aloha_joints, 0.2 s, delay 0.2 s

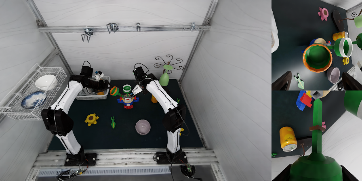R joints 28 111 116 -64 20 -102, 443 -126 252, 60 -6 -80, 67 59 45, 74. L joints -10 105 106 -59 32 -14, 424 148 256, 35 -60 -72, -19 -80 58, 87. Camera -135 -60 882, 65 -1 -76, -2 -100 0
[-0.175, 1.828, 1.843, -1.035, 0.566, -0.250, 0.99, 0.493, 1.930, 2.025, -1.112, 0.345, -1.776, 0.84]

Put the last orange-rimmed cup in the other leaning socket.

[-0.191, 1.893, 1.867, -1.051, 0.619, -0.212, 1.00, 0.498, 1.947, 2.004, -1.090, 0.365, -1.762, 0.39]
